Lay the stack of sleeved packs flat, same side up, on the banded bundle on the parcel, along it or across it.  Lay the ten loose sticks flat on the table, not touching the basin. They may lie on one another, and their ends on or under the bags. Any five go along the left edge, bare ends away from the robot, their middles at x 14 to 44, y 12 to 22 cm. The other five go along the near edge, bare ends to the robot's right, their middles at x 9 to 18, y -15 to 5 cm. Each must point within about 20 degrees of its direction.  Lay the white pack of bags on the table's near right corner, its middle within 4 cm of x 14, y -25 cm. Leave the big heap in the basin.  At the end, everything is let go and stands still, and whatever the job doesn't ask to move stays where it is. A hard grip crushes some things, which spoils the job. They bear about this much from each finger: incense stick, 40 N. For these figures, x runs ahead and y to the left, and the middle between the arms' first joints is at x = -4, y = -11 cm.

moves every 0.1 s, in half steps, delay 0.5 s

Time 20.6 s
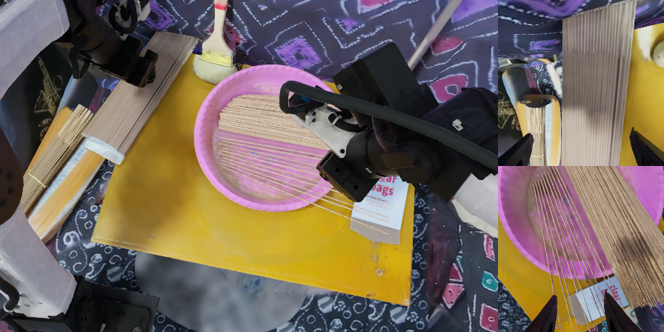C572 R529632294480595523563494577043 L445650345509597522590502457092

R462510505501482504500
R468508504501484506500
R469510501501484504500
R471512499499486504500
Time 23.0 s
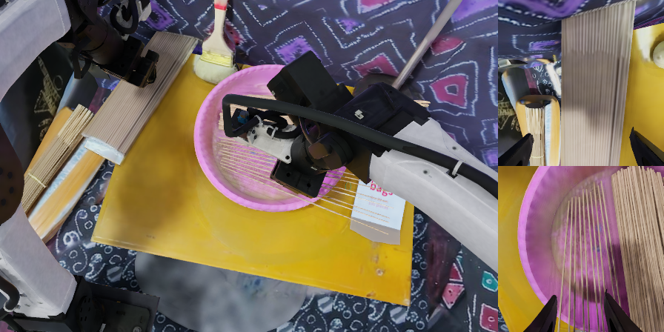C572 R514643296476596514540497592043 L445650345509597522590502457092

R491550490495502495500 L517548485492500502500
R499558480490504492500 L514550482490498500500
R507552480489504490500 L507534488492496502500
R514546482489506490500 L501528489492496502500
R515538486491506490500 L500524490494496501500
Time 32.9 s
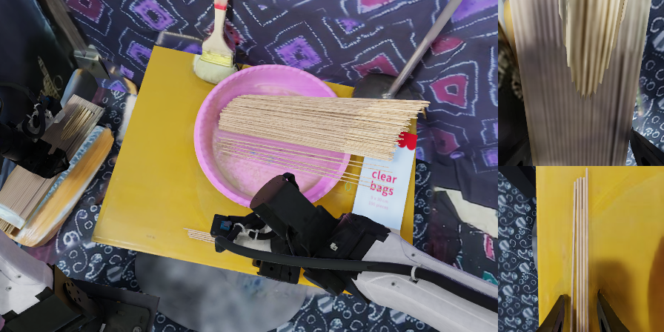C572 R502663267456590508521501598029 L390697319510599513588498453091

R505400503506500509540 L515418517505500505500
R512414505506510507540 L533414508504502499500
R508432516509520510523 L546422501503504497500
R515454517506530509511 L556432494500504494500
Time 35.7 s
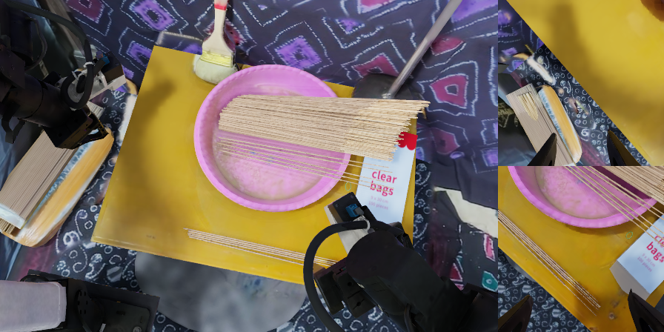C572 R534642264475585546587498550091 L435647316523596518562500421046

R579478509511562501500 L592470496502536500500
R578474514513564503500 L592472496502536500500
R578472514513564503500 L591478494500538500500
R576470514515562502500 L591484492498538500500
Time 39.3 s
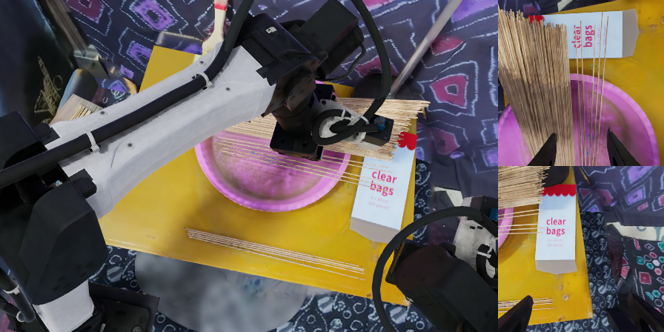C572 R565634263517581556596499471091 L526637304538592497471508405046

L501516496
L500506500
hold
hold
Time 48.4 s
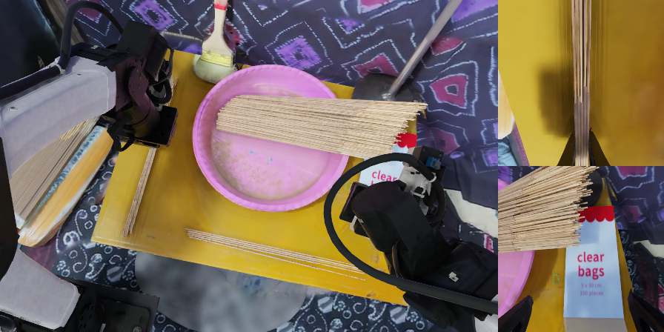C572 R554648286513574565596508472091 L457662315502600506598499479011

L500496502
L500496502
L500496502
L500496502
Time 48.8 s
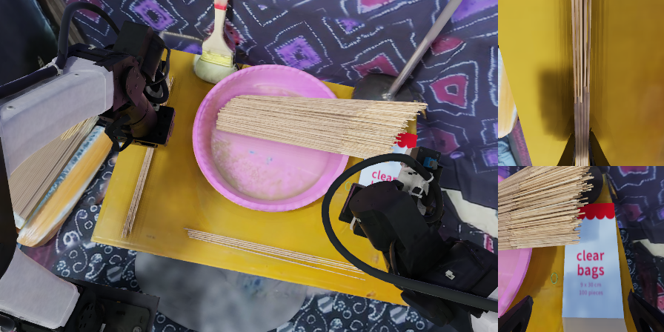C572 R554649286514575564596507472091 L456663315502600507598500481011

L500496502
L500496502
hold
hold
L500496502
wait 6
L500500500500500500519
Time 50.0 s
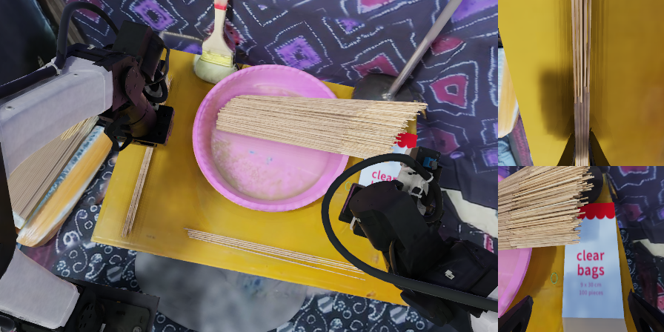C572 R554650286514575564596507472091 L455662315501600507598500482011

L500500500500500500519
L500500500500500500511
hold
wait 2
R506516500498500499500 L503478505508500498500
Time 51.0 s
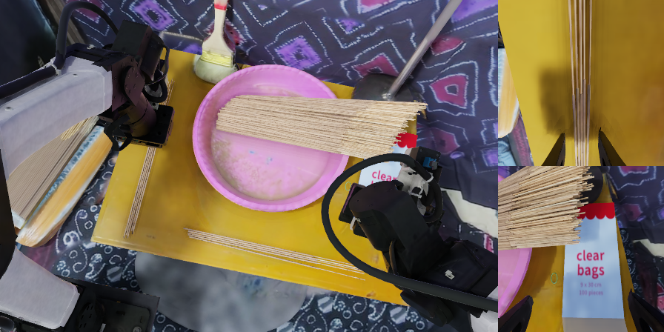C572 R554650286514575564596507472091 L455662315501600507598500482029

R517546477486498493500 L496426507505502497500
R515538478488498493500 L492432500
R513532478488500495500 L489440497
R513530478490500494500 L492448500
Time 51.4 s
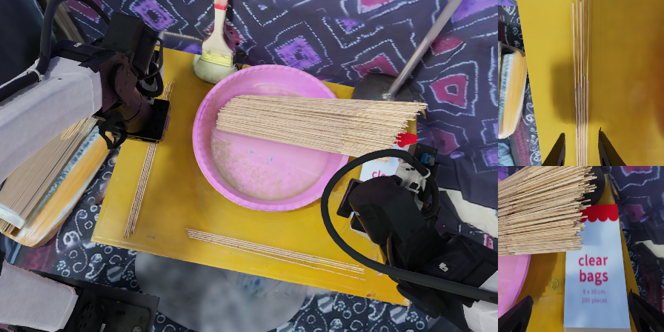C572 R554651288513575565595508471091 L456657316503599513598500482029

R511530479490500494500 L494458501
R511528479491500496500 L496464501
R512526481491500496500 L499468502
R512522481493500496500 L501476506
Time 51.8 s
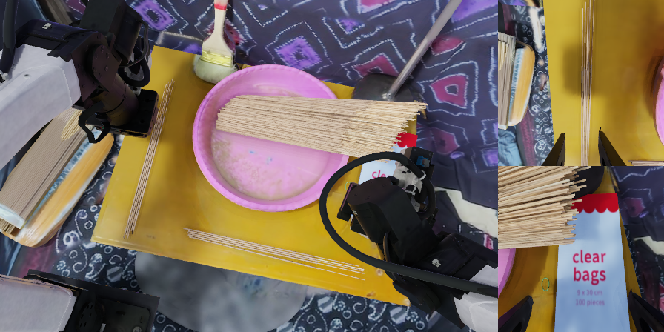C572 R555656288515577562596505471091 L453645314502599512599500483030

R513526478491500496500 L504482507
R513530478488500495500 L505486505
R513536476486500495500 L505488505
R515536476486500495500 L506488507
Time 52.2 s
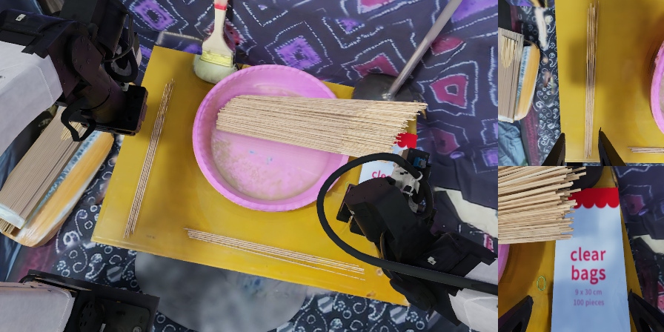C572 R555658287515578561596504471091 L451639312502599512599500483030

R513528478488500495500 L506488507
R514522480491500496500 L505490505
R512518481493500496500 L505496503
R512518483493500496500
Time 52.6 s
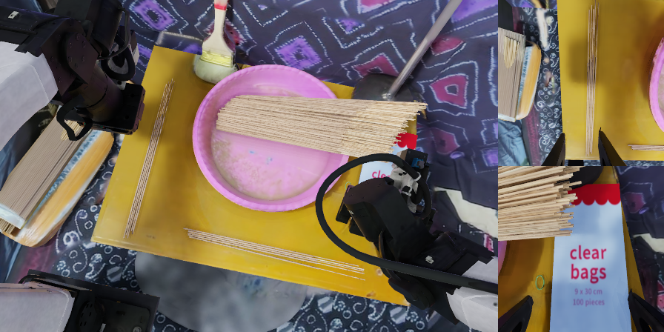C572 R555659287516579559596503471091 L450638312502599513598500483030

R512516483493500496500
R512516483493500496500
R512516483495500497500
R512516483495500497500
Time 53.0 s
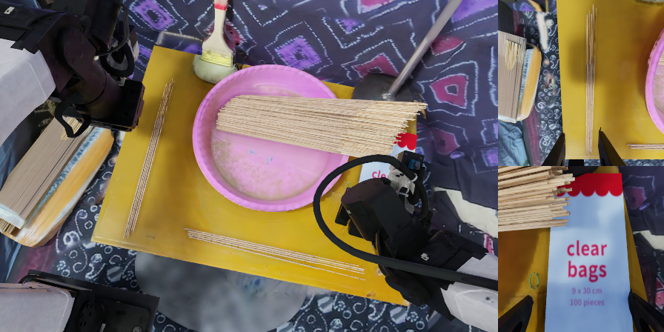C572 R556661286516580557596501472091 L451637313503599514598500482030

R510516483495500497500
R506514484
R505512486
R499504496
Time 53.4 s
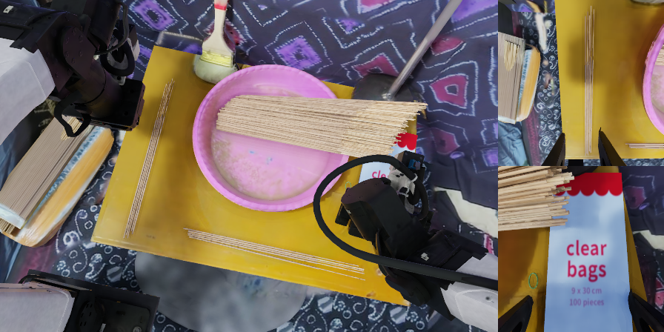C572 R556661286516580557596501472091 L451636313504599514598499481030

R499504496
R499504496498500500495
R499504496498500500495
R501504496498500500492
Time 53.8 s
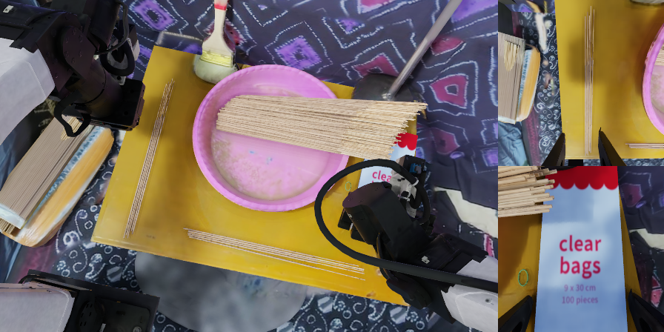C572 R557663285518581556596499472091 L451636313504599514598499481030

R501504496498500499492
R501502498498500499492
R501502498498500499492
R501502498500500498495
R501502498500500498495
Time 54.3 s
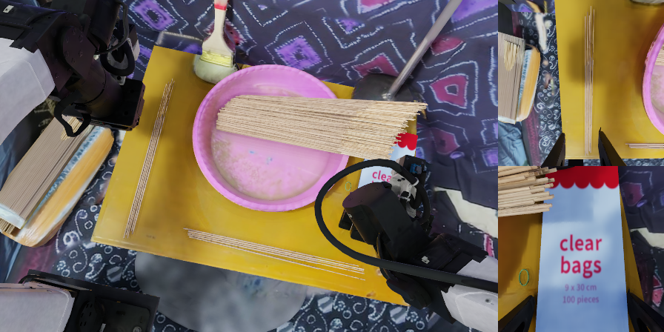C572 R557663285517581556596500471086 L451636313504599514598499481030

R500480494502500500506
R499458488504500501500
R492450469
R478446462510500506500
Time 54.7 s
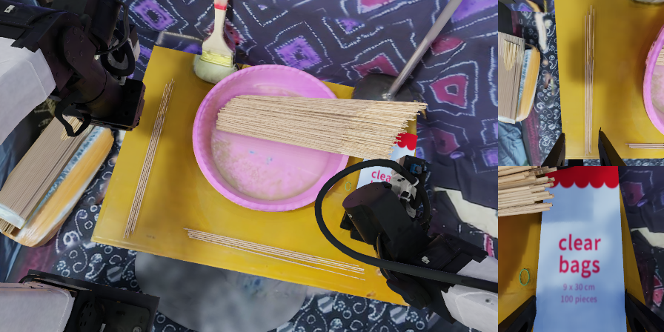C572 R557663285517581556596500471081 L451637313504599513598499481030

R468452456515500509500
R469458458517504510500
R472462455517508508500
R474462455518510508500
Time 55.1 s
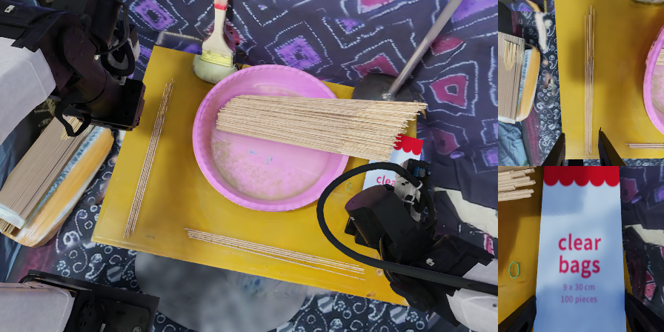C572 R559662281520583552596496471081 L451637313504599513598499481030

R473462457521510511500
R471460458522512513500
R477462481522512513500
R476466487522512515500
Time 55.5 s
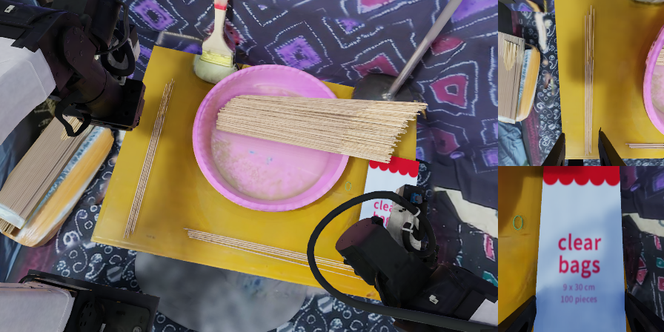C572 R556660269519585549597493476081 L451637313504599513598499481030

R476466487522510515500
R475468482520508514500
R476470494520508514500
R479480505518508514500
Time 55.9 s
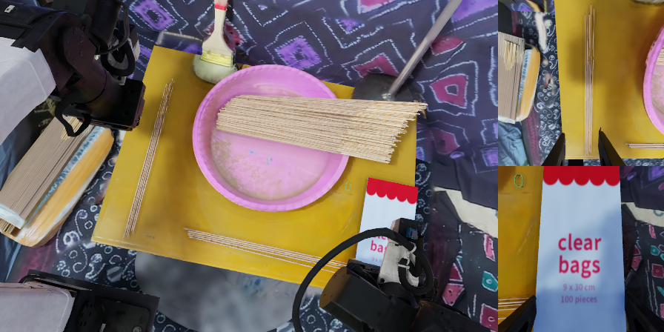C572 R554659258520585549597491477081 L451637313504599513598499481030

R480486511518506514500
R482492511517504510500
R480494511517502510500
R478496512517502508500
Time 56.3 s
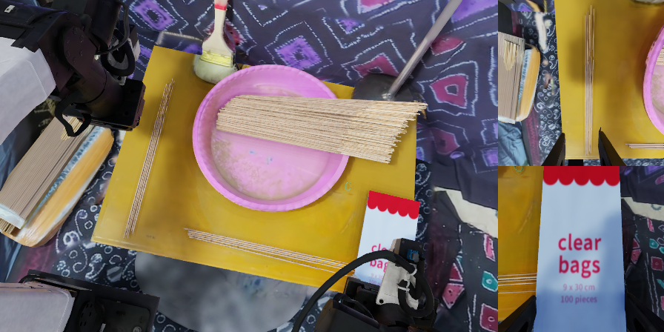C572 R553658251521584550596492474081 L451637313504599513598499481030

R480496511515502509500
R480496511515502509500
R481490515515502509500
R481486515515500509500
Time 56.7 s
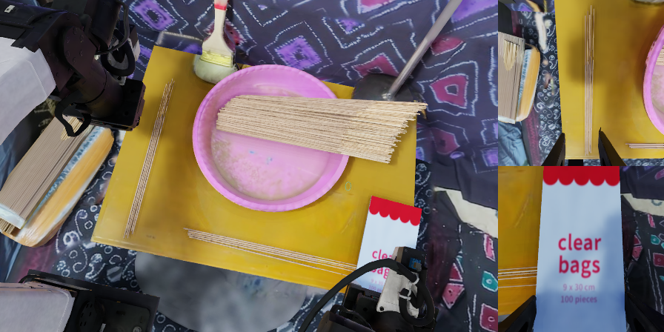C572 R553660249520584550596493472081 L451637313504599513598499481030

R481486515513500509500
R481484515512500507500
R481484515512500507500
R481484515512500507500
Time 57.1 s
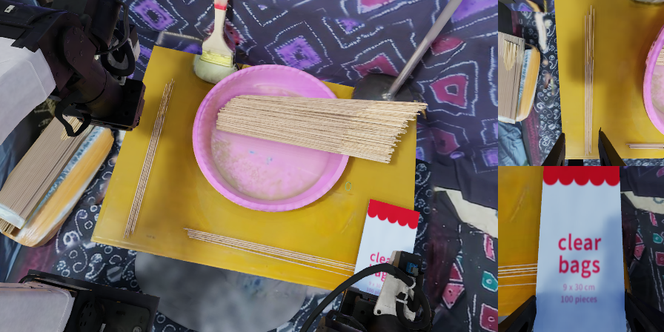C572 R553662248521583551596494472081 L451637313504599513598499481030

R481484513510500508500
R486486510508500506500
R488488509507500504500
R489490507505500505500
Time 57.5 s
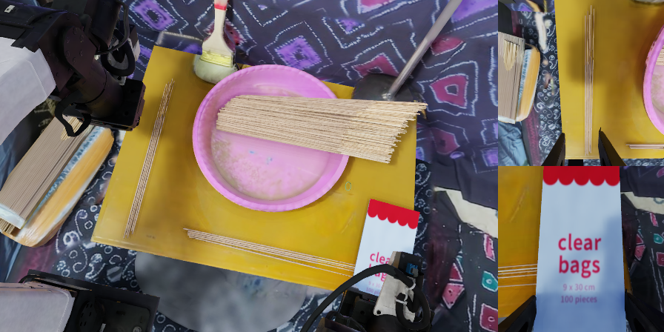C572 R553662249521583552596494471081 L451637313504599513598499481030

R491490504
R491492504
R492494502
R494496501
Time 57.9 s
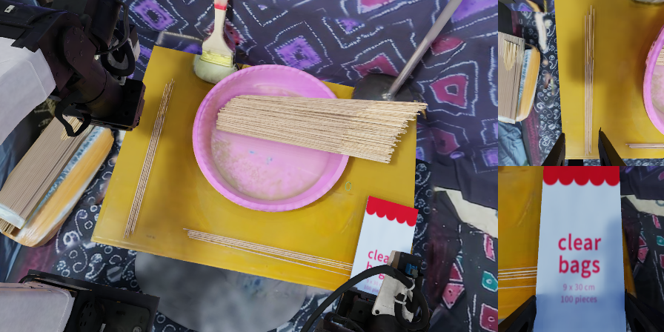C572 R552661250519582554596496471081 L451637313504599513598499481030

hold
hold
hold
hold
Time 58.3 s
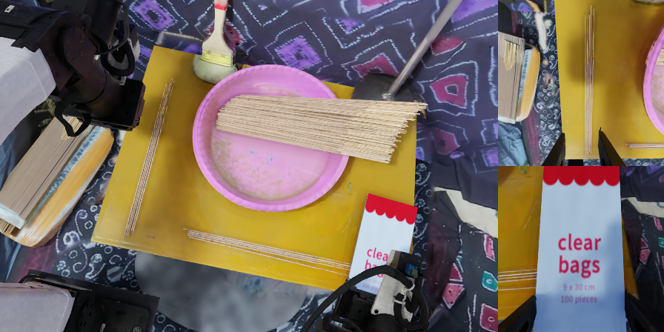C572 R551661250519581556596498471081 L451637313504599513598499481030

hold
R500500500500500500514
R500500500500500500510
R500500500498500500507
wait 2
R501504498
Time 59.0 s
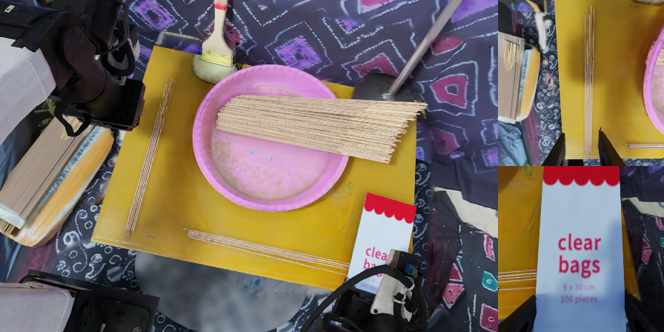C572 R550660250518581556596499471083 L451637313504599513598499481030

R497486503506500507500
R492468508514500513500
R495432512514500513500
R503406512510500508500
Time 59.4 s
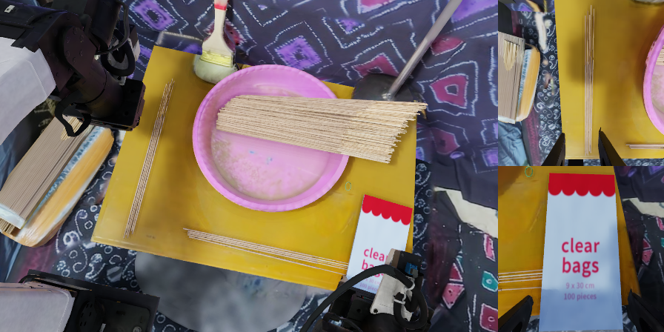C572 R550660251517581557596499471091 L451637313504599513598499481030

R519386520507500502500
R536382528
R533424523
R517468512
R509502502498496490500
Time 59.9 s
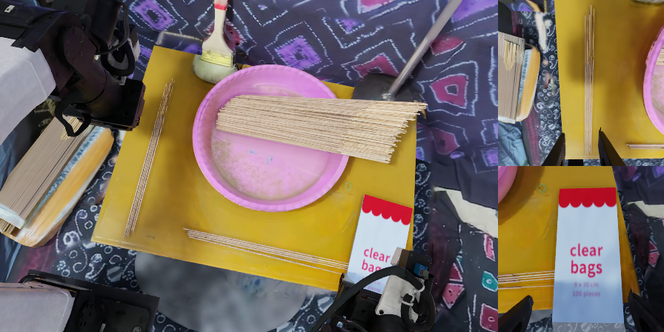C572 R549653251512579560596507472091 L451637313504599513598499481030

R510508500496498491500
R510508500496500493500
R510508500496500493500
R506506500497500495500
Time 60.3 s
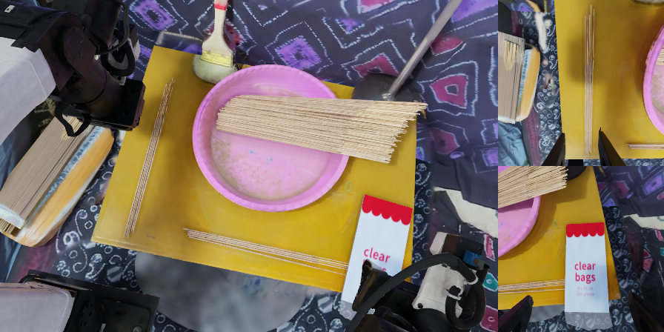C572 R552636255509577563595513470091 L451637313504599513598499481030

R504506499
R502504500
hold
hold
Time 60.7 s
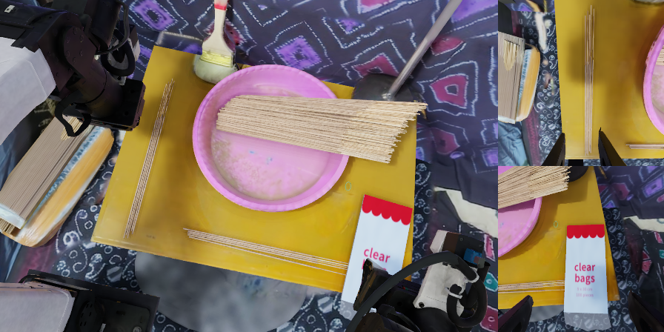C572 R553635255510577563595511472091 L451637313504599513598499481030

hold
hold
hold
hold
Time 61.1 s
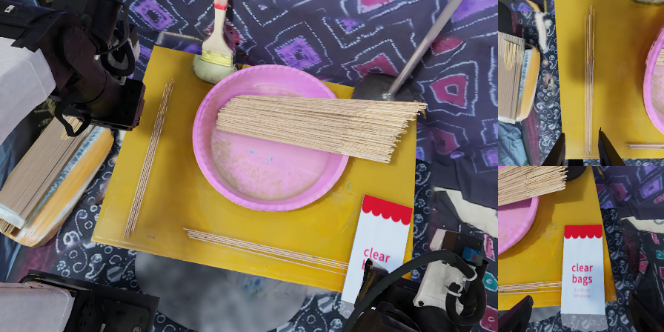C572 R553635255511577562595509472091 L451637313504599513598499481030

hold
hold
hold
hold
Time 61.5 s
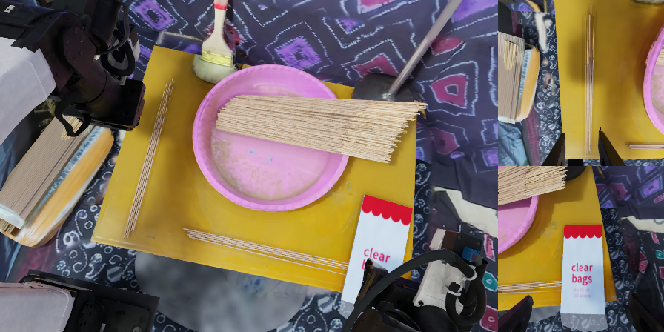C572 R553636255511578562595509472091 L451637313504599513598499481030

hold
hold
hold
hold
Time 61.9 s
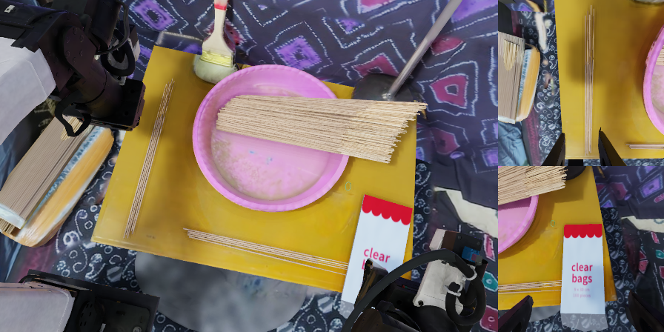C572 R553636255511578562595509472091 L451637313504599513598499481030

done
